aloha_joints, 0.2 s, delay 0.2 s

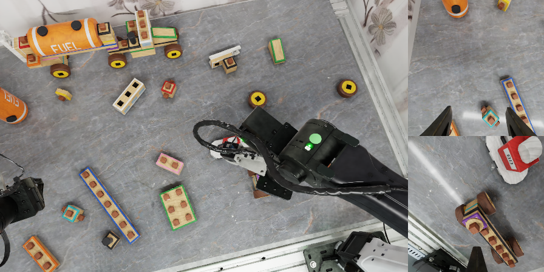R joints 36 88 71 -73 0 -20, 213 -152 135, 0 0 -100, 83 -56 0, 0. L joints 11 70 54 -44 4 5, 297 359 155, 50 5 -87, 10 -99 0, 65. Camera 162 7 759, 26 -6 -96, -22 -98 0
[0.199, 1.224, 0.935, -0.766, 0.061, 0.094, 0.70, 0.621, 1.529, 1.236, -1.273, 0.005, -0.356, 0.00]

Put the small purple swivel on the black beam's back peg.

[0.199, 1.224, 0.935, -0.766, 0.061, 0.094, 0.70, 0.621, 1.522, 1.280, -1.321, -0.002, 0.051, 0.00]
